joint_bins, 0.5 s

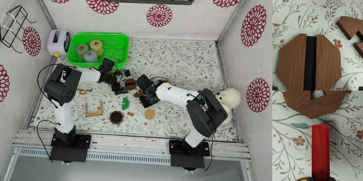R joints 45 95 56 -39 3 12, 233 -87 49, 20 9 -97, 54 -84 3, 19. L joints -23 115 61 -10 34 41, 350 54 17, 13 -66 -74, -96 -27 7, 93. Camera -164 -44 912, 48 3 -88, 6 -100 0

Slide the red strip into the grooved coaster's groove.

80 175 183 106 87 16 36 132 140 108 181 145 116 254
